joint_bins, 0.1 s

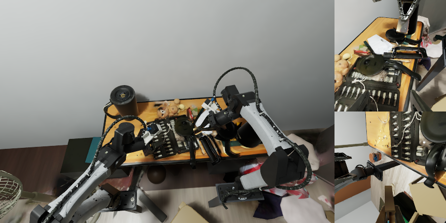R joints 10 86 77 -77 -49 5, 241 -129 226, -8 75 -65, 9 -65 -76, 11. L joints -33 55 39 -14 31 18, 210 56 219, 33 -84 -43, -93 -36 -2, 52. Camera -103 29 923, 54 -1 -84, -7 -100 -3

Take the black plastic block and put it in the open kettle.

123 127 132 123 137 125 0 134 123 131 116 126 128 143
